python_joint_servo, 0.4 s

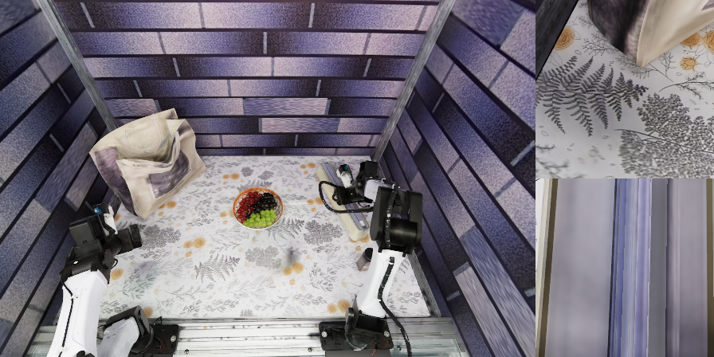R joints -13 119 78 -22 -20 -24, 480 -356 39, 50 23 -84, 29 -95 -8, 56. L joints 23 48 32 -27 4 3, 255 400 150, 70 23 -68, 31 -95 0, 94. Camera -138 -38 870, 65 -2 -76, -2 -100 1
right.servo_j([-0.221, 2.076, 1.362, -0.377, -0.344, -0.421])
right.gripper.move(0.056)
left.servo_j([0.404, 0.838, 0.563, -0.477, 0.066, 0.053])
left.gripper.move(0.094)

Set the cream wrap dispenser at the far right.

right.servo_j([-0.227, 2.106, 1.379, -0.347, -0.371, -0.471])
right.gripper.move(0.051)
